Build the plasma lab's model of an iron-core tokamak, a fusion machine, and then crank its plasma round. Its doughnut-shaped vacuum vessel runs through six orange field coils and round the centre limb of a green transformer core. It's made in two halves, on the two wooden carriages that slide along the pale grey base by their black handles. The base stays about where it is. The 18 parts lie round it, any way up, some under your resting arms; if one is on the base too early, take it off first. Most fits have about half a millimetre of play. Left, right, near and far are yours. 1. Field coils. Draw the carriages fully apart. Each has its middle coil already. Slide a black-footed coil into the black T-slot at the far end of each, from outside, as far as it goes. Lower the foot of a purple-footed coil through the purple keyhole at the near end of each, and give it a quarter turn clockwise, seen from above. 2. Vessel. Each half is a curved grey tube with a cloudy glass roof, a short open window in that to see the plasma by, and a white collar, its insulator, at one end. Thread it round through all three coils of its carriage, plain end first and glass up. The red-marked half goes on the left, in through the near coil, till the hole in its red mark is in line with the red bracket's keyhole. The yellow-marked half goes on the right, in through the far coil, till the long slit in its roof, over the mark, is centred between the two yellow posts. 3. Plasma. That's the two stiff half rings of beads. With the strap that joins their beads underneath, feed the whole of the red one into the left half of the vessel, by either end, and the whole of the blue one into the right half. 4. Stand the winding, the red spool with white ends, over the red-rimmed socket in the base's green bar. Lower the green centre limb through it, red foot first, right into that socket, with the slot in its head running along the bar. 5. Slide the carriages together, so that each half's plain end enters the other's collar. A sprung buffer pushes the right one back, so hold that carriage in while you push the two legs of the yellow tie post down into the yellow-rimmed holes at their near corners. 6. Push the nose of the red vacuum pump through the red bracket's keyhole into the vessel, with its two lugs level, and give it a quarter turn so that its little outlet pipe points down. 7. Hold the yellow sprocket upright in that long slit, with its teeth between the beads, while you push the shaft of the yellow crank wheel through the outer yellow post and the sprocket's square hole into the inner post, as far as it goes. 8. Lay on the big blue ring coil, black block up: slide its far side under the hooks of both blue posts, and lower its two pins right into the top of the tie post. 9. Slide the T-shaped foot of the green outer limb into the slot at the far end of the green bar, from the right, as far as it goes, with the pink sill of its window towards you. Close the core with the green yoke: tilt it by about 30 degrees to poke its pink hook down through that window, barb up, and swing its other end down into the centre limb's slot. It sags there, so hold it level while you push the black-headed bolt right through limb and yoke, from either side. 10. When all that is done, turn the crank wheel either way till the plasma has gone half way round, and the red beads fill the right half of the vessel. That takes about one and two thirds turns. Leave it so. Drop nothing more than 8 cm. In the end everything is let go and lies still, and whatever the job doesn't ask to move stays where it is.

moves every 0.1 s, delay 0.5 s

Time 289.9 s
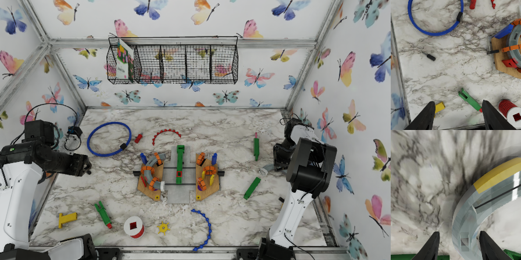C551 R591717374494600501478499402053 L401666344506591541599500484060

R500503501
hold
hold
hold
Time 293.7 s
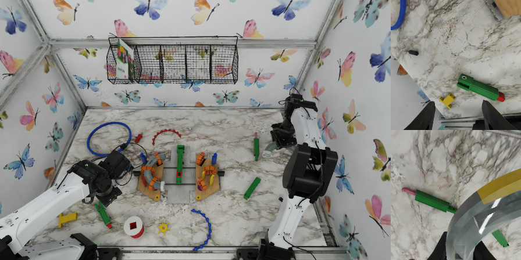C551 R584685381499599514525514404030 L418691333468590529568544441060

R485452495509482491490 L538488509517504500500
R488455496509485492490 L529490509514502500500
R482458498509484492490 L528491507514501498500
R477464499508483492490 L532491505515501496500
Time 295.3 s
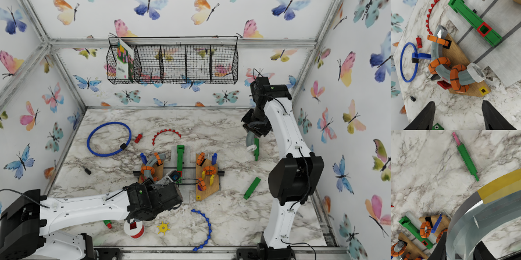C551 R552667380499598520579513440030 L462693337491570570568556453060

R464488494505481495490 L521510498510496480500
R463488492505481496490 L519509496510495479500
R462487491505481496490 L517507496509495478500
R464487491505482496490 L516506496509495479500
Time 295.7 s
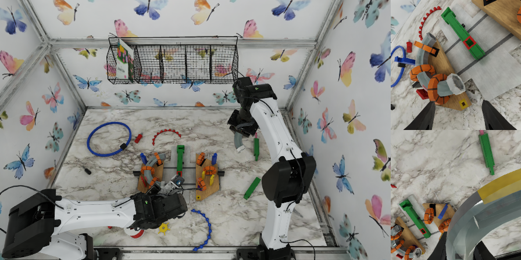C551 R541665378497598521587512453030 L469698336499567575576549457060

R463487488506481496490 L513506495508495479500
R463488486505480496490 L513505493508496478500
R466488486505481496490 L510504493507496478500
R465488484505481496490 L509502493506496479500
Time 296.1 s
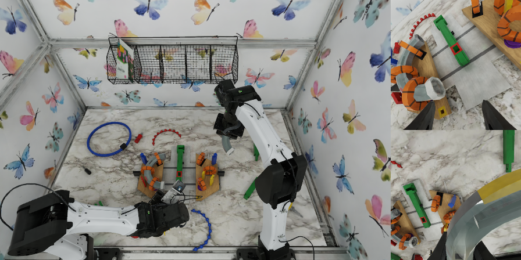C551 R528665375496598520595510470029 L475703334510562578584537460060

R465488482506481496490 L508500493506496479500
R467488482506481497490 L507499493505496480500
R466489481506480497490 L503499495504496483500
R466491481505480497490 L502497497504496486500
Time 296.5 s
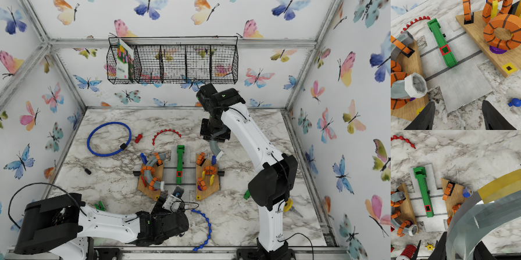C551 R514665369495598519599507490029 L480707330520555581590522462060

R470492484505482497490 L500496498504496489500
R472502486503481497490 L498497499503496492500
R475512489501481496490 L496498500503497495500
R480513493501484497490 L495499501503497497500
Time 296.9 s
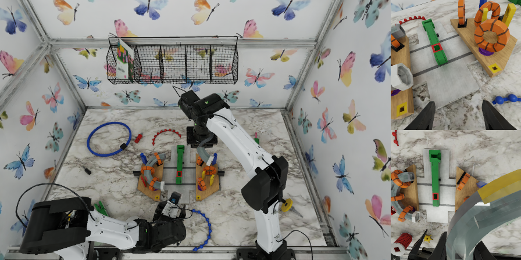C551 R503665362494598518600505508029 L483709327529550582593507463060

R482523496499484497490 L494500501503497499500
R483529497497484497490 L494500501503497499500
R483534498495484498490 L495501501502498500500
R484522499497487500490 L496501501
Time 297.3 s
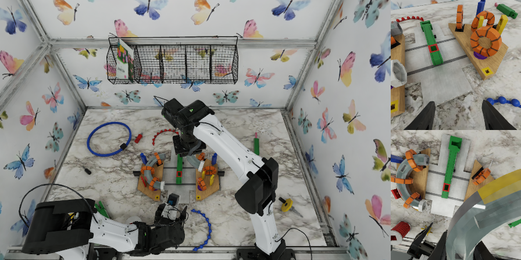C551 R494668356494599516597502525029 L484708327532546583593499464060

R485523497497486500490
R485524495497485501490
R485531493495484500490
R485537492494484500490
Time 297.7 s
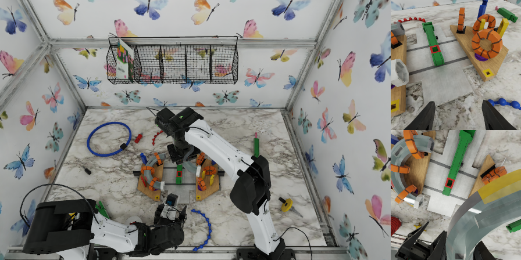C551 R491679354499600508593498537029 L483708327531544584594499466060

R485537492493485500490
R487524494496489502490
R488512497499493503490
R490505498501495503490
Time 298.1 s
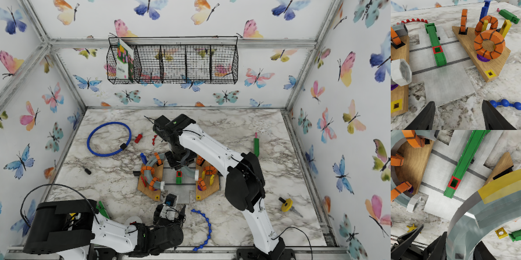C551 R489689353501600501589498546029 L483708327530543585594499467060

R491504499501496503490
R493510498501495503490
R494515498501494502490
R494510498501495502490
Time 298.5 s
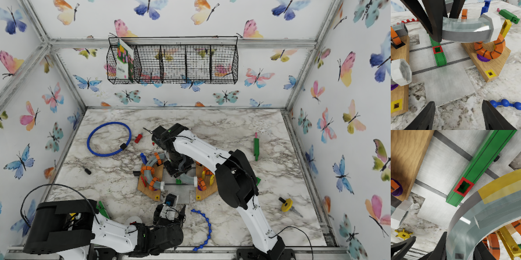C551 R487700352504600495585500553029 L483708327530544585594499467060

R491506501502497503490
R490505503502500503490
R492504501502500503490
R491503503501505502490
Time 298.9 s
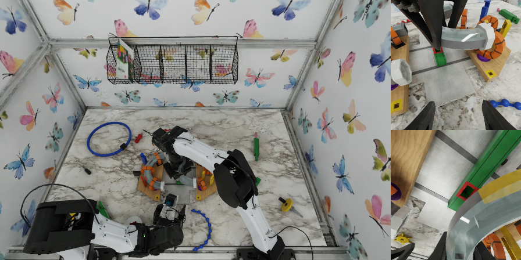C551 R487704351503600494584500554029 L483708327530544585594499467060

R491500505501510502490
R490497506501511502490
R489493508502513503490
R489489510502514503490
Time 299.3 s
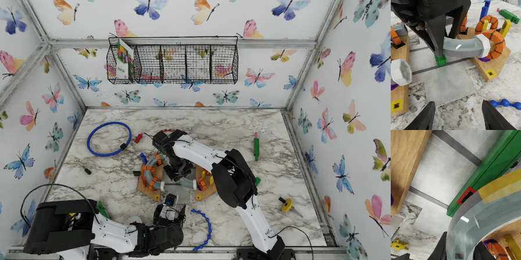C551 R486708352503600495584501554029 L483708327530544585594499467060

R490488509502513503490
R492490507501512502490
R495491504501510502490
R497491503501507501490
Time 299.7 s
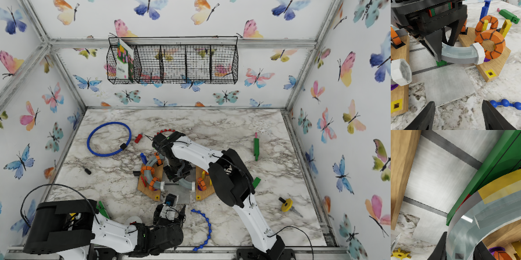C551 R485711352503600494589500546029 L483708327530544585594499467060

R497490503501504501490
R497490503
R497490503
R498491502
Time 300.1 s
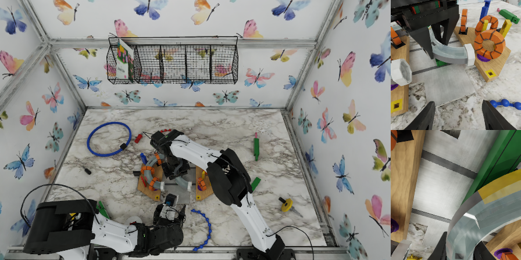C551 R483711354501600495593501536029 L483708327530544585594499467060

R498490502
R498492502
R499494501
R500496501
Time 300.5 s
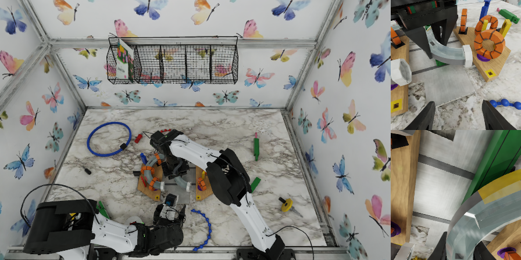C551 R482711354501600495595501532029 L483708327531544585594499467060

R500497500
R500497501
R500497501
R500497501
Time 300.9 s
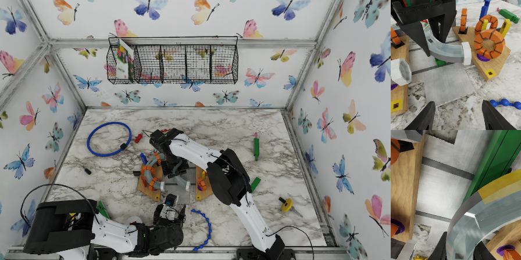C551 R482709355501600495595501532029 L483708327531544585594499466060

R499497501
R499498501
R499498500
hold
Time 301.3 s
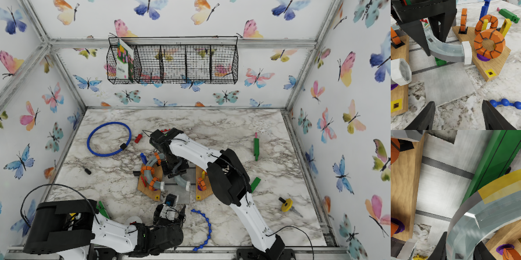C551 R482709355501600495595501531029 L483708327531544585594499466060

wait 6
R500499502500503501490
R500499504501506501490
R499500506501509501490
R499500507502511501490
R499500508502512501490
R499501509502512501490
R499501508501509501490
R498501507501506501490
R498501505501503501490
R498502503
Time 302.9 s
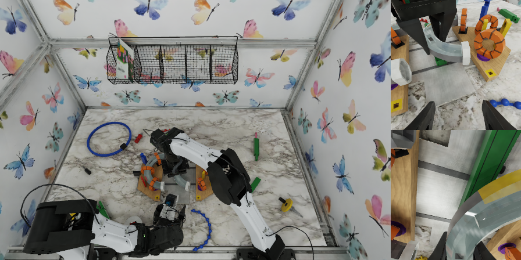C551 R482709355500600495597501524029 L483708327531544585594499466060

R498503503
R498503503
R499503502
R499503502
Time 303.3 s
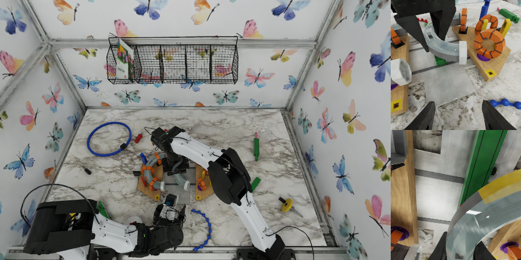C551 R482708357499600496598502518029 L483708327531544585594499466060

R500504501
R500504501
R501504500
R501503500
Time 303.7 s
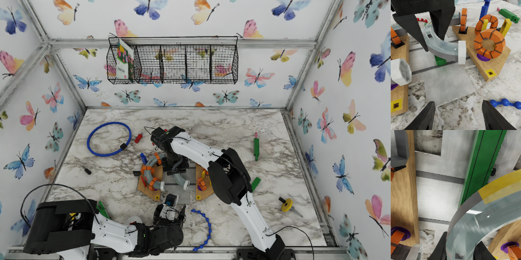C551 R482708357499600497599502517029 L483708327531544585594499466060

R501504500
R501504499
R501503499
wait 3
R500501501500503500490
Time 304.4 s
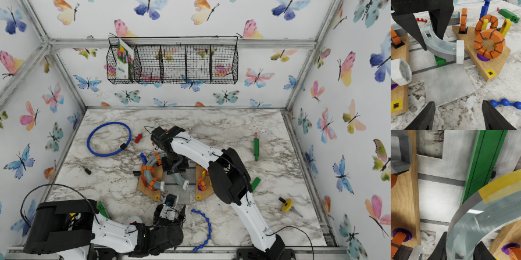C551 R481709358498600497599502516029 L483708327531544585594499466060

R500501503500506499490
R501501504500508499490
R501500505500509499490
R504499504499510499490
R504498504499511499490
R504499504499511499490
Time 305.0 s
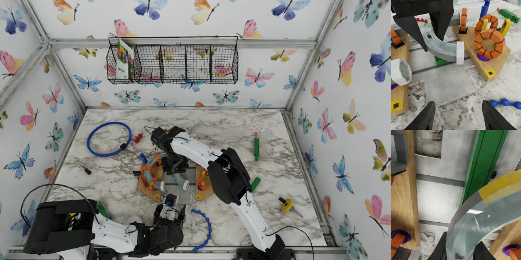C551 R481709358498600497599502515029 L483708327531544585594499466060

R503499503499510499490
R503499503499510499490
R502499503499510499490
R503499501499508499490
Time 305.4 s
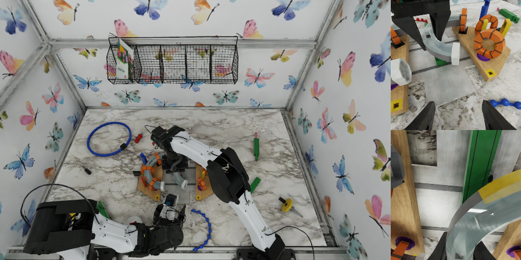C551 R481709360498600498600502506029 L483708327531544585594499466060

R503499499499505499490
R503499498499503498490
R503499497
R503499497
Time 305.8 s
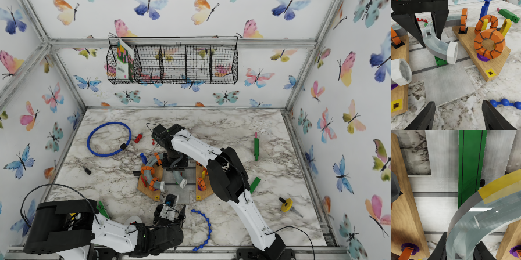C551 R481709362497600498600503496029 L483708327531544585594499466060

R503499498
R502499498
R502499498
R502499498
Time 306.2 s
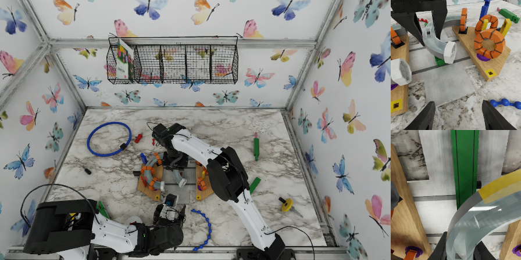C551 R481709362497600498600503492029 L483708327531544585594499466060

R502499498
R502499499
R502499499
R502499499
R502499499
R502499499
R502499499
hold
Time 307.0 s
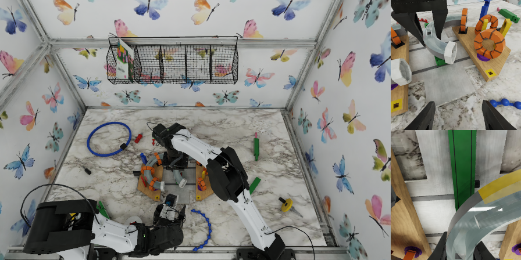C551 R481709362498600497600502492029 L483708327531544585594499466060

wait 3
R502499502499504500490
R503500504499508500490
R502499505499511500490
R502499507499513500490
R501499507499514500490
R502499507499514501490
R502499507500514501490
R502499507499514501490
R501499508499514501490
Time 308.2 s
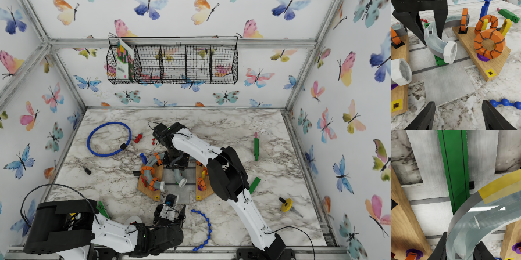C551 R482710363498600497599501484029 L483708327531544585594499466060

R500499508500514501490
R501499508500514501490
R502499508499514501490
R501500506499511501490
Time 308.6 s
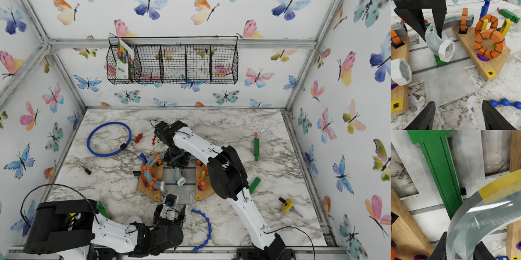C551 R483710365498600497596501472029 L483708327531544585594499466060

R501500503499506500490
R500500501499503500490
hold
hold
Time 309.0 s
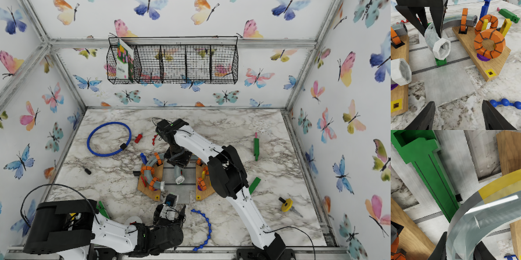C551 R483709367498600498591501459029 L483708327531544585594499466060

hold
hold
hold
hold
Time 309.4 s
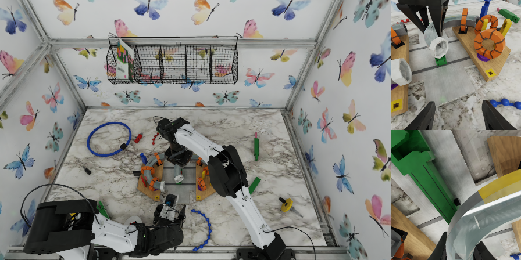C551 R483709368498600498588501452029 L483708327531544585594499466060

R501500501500503501490
R502500504500507501490
R503500506500511501490
R504500507501513501490
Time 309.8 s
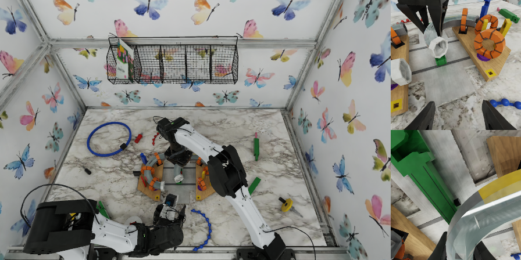C551 R483709369498600498588501452029 L483708327531544585594499466060

R504501507501514500490
R504501507501514500490
R504501508501514500490
R504501508501515500490
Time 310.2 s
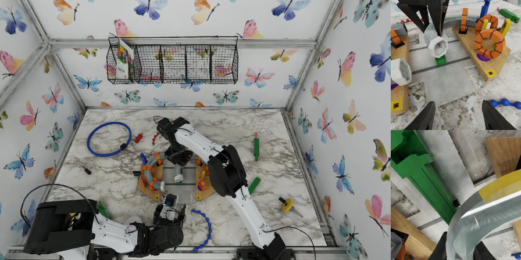C551 R483709369498600498586501449029 L483708327531544585594499466060

R505501507501515500490
R506501507500515500490
R505501507500514500490
R503501507500514500490
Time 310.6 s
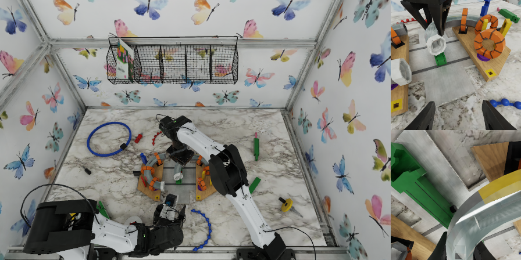C551 R485709371497600499579501438029 L483708327531544585594499466060

R502501505500510500490
R502501503500506500490
hold
hold
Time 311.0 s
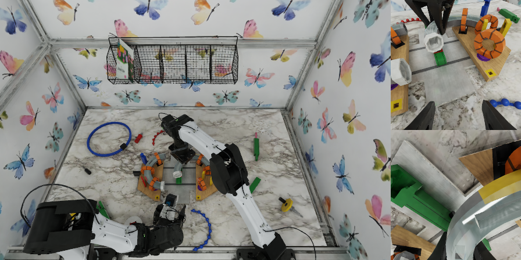C551 R486709373497600499569501428029 L483708327531544585594499466060

hold
hold
R500500500501501500508
R500499499
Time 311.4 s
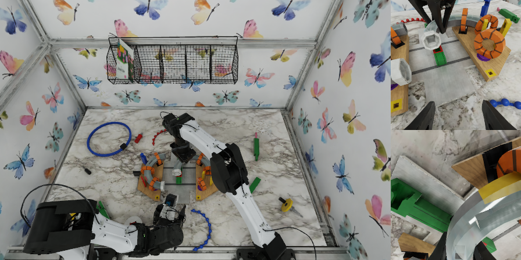C551 R487709374498600499561501421029 L483708327531544585594499466060

R501499500501503500500
R502498501501505501500
R503498503500507501500
R503498503500508502500
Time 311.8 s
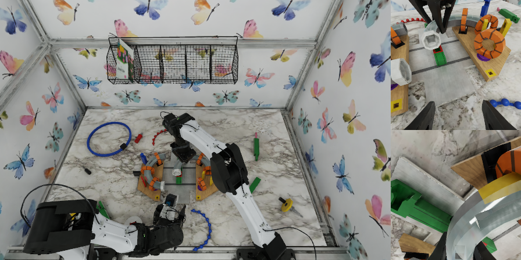C551 R487709374498600499561501421029 L483708327531544585594499466060

R502498504500508502500
R502498503500509502500
R502498502500508502500
R503499501500507502500
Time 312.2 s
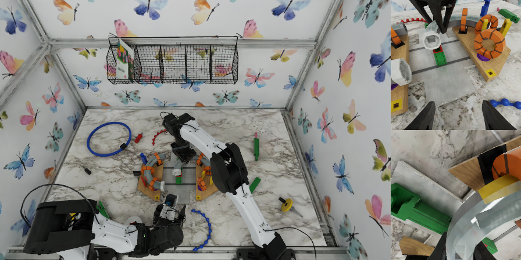C551 R488710375499600500558500419030 L483708327531544585594499466060

R503499500500507501500
R504498500499507501500
R503498499499506501500
R503498498499505501500
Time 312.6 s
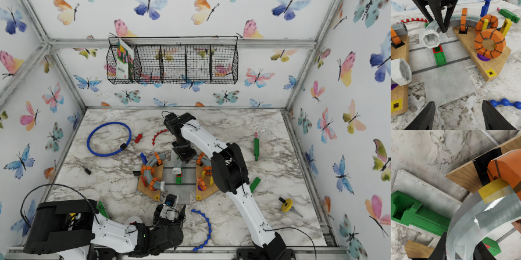C551 R488710376499600501552501415030 L483708327531544585594499466060

R502498498499505501500
R502498498499504501500
R502498498499504501500
R502498497499504501500
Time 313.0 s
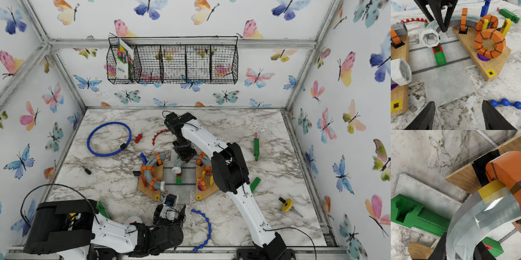C551 R489710377499600501550502413030 L483708327531544585594499466060

R502498497499503501500
R501498497499502501500
R500499497
R499499497
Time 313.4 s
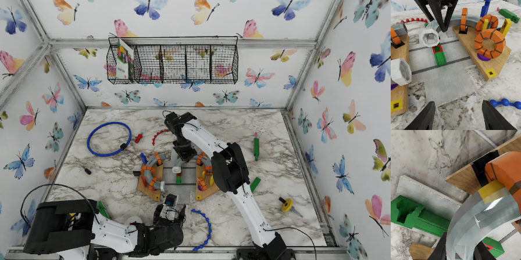C551 R489710377499600502549502413030 L483708327531544585594499466060

R499499497
R499499497
R499499498
hold
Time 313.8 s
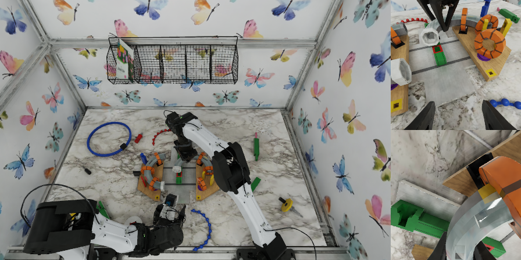C551 R490710377499600502544502410030 L483708327531544585594499466060

hold
hold
R500499499500499500500
R501499499500500500500
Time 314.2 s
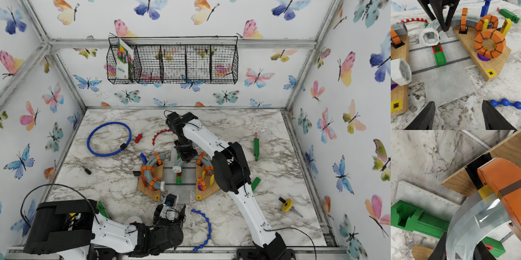C551 R490710377498600502544502410030 L483708327531544585594499466060

R502498500500503500500
R503498501500505500500
R504499502500507500500
R505499502500509500500
R507499503500513500500
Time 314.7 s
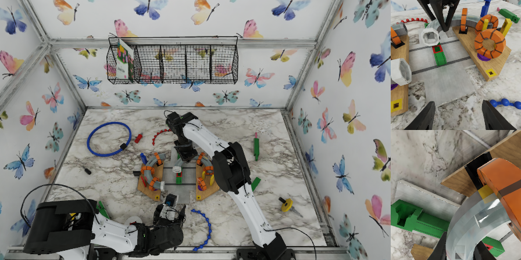C551 R490709377498600501545502411030 L483708327531544585594499466060

R509499504500516500500
R508500503500514500500
R506500503500511500500
R504500502500508499500
R502500501500506499500
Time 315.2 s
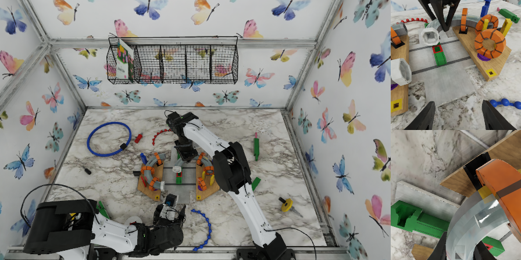C551 R490709377498600501542502409030 L483708327531544585594499466060

R502500501500505499500
R502500501500504499500
R501500501500504499500
hold
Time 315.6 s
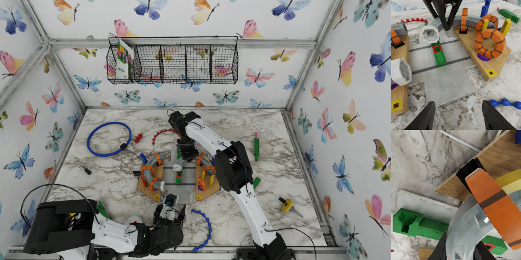C551 R491709377497600501534502406030 L483708327531544585594499466060

hold
hold
hold
hold
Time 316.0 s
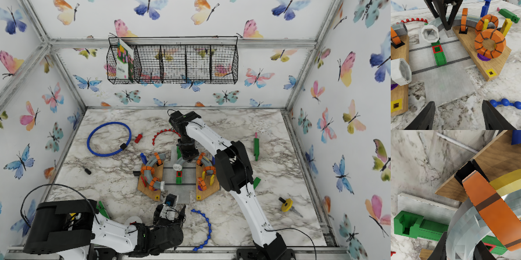C551 R492709378497600501532502405030 L483708327531544585594499466060

hold
R499501500500497500522
R498500500500496501522
R497502502501496501513
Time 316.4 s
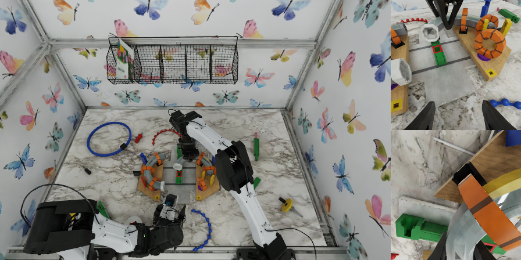C551 R492709378498600501528502404030 L483708327531544585594499466060

R494503506503496503500
R493503508504496503500
R493503508504497503500
R493503508504497503500
